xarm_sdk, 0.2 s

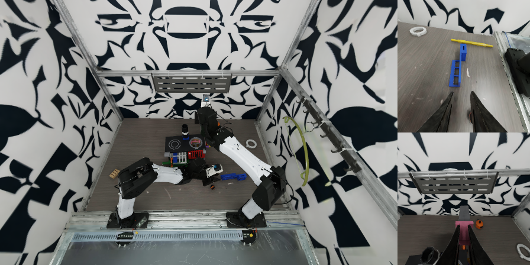R 438 -86 391, 98 3 -19, 2 -100 -1, 14. L 208 -168 72, 8 -85 -52, -99 -12 4, 33. Camera -129 -46 891, 63 -2 -77, -1 -100 1
right.set_servo_cartesian([438.1, -86.1, 390.9, -176.5, -78.9, -2.0])
right.set_gripper_position(127)
left.set_servo_cartesian([207.7, -167.8, 72.5, 176.0, -58.3, -79.6])
left.set_gripper_position(306)

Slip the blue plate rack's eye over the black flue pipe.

right.set_servo_cartesian([438.1, -86.4, 391.0, -176.8, -78.9, -1.8])
right.set_gripper_position(0)
left.set_servo_cartesian([215.2, -184.1, 70.5, 180.4, -60.1, -82.9])
